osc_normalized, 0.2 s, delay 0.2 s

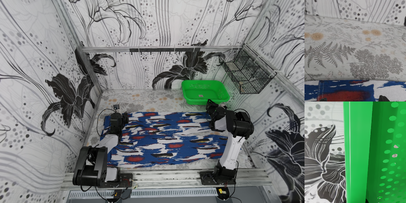R 518 -385 100, 100 -6 -5, -5 1 -100, 14. L 393 295 130, 91 1 -40, 6 -99 10, 50. Camera -109 88 879, 63 -1 -78, -2 -100 0

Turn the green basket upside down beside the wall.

[-0.072, 0.122, 0.055, -0.023, -0.013, 0.196, 1.00, 0.017, -0.135, 0.052, -0.081, 0.150, -0.123, -0.09]
